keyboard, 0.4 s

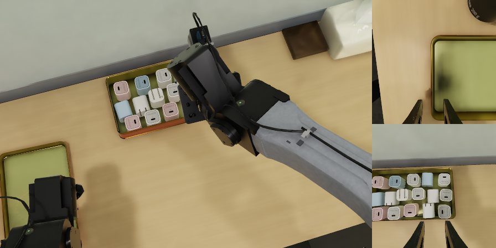R 30 706 308, -14 82 56, 97 0 25, 29. L -237 786 15, -34 94 -7, -22 -1 97, 28. Camera 838, 0 95 32, 100 0 0

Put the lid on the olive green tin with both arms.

R> x1 L> d1 f24 s3 x1
